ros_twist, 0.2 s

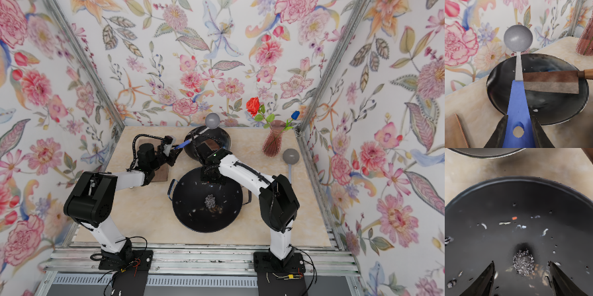R 305 -27 119, 23 12 -97, -4 -99 -13, 64. L 463 146 153, 78 -57 -25, -61 -79 -9, 25. Camera -124 -72 875, 64 0 -77, 1 -100 1

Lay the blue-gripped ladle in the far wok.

right_twist: {linear: {x: -0.109, y: 0.013, z: -0.061}, angular: {x: -0.22, y: 0.05, z: 0.25}}
right_gripper: {position: 0.064}
left_twist: {linear: {x: 0.061, y: 0.066, z: -0.056}, angular: {x: -0.04, y: 0.19, z: -0.22}}
left_gripper: {position: 0.000}
